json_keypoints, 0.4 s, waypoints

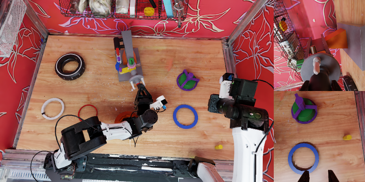R 266 -342 223, 48 -5 -87, -10 -99 -1, 27. L 344 -39 137, 99 15 -5, -8 23 -97, 28. Camera 24 -38 890, 38 2 -93, 5 -100 -1
{"right": {"points": [208.3, -337.0, 328.3, 268.7, -319.0, 223.6, 263.9, -365.9, 223.3]}, "left": {"points": [225.3, -57.1, 142.7, 341.9, -33.9, 113.5, 345.8, -45.0, 159.9]}}

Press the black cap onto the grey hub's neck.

{"right": {"points": [209.1, -337.1, 328.4, 269.2, -319.6, 223.4, 264.5, -365.7, 223.3]}, "left": {"points": [230.3, -48.0, 140.9, 348.2, -28.5, 125.8, 349.8, -33.4, 145.2]}}
